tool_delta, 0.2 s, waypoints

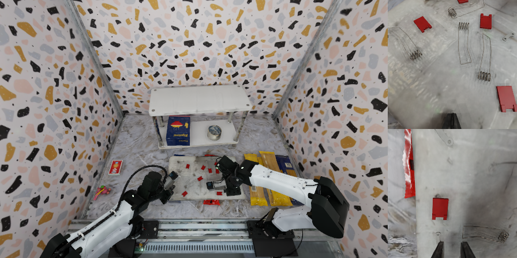R 170 787 295, -11 99 11, -11 -12 99, 18. L -94 806 305, 54 69 47, 66 -1 -75, 0. Camera 864, 1 76 65, 100 -1 0

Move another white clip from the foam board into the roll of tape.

R496491499503499498501 L498500500501499500500
